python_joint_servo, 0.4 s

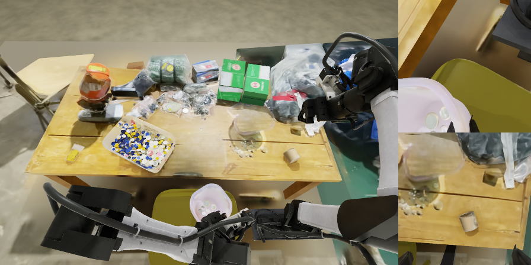R joints -16 75 85 -79 -7 -17, 266 -363 246, 39 1 -92, 5 -100 0, 88. L joints -101 112 64 -22 -37 -29, 26 -100 18, 55 -38 -75, -80 -49 -34, 10. Camera -83 -3 714, 53 -2 -85, -2 -100 2
right.servo_j([-0.282, 1.316, 1.488, -1.376, -0.114, -0.297])
right.gripper.move(0.088)
left.servo_j([-1.761, 1.957, 1.112, -0.386, -0.643, -0.503])
left.gripper.move(0.010)

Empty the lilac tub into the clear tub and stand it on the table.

right.servo_j([-0.370, 1.321, 1.078, -1.150, -0.144, -0.693])
right.gripper.move(0.079)
left.servo_j([-1.646, 1.605, 1.175, -0.587, -0.560, -0.581])
left.gripper.move(0.000)
